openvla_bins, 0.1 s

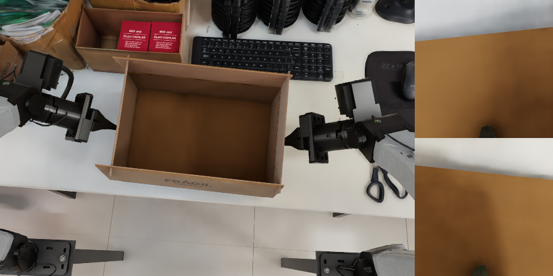R 163 12 834, -75 13 65, 4 99 -15, 0. L -205 -23 842, 77 24 59, 21 -97 11, 0. Camera 914, -1 -29 -96

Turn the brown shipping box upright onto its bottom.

129 126 132 128 130 127 0 128 126 133 128 126 129 0
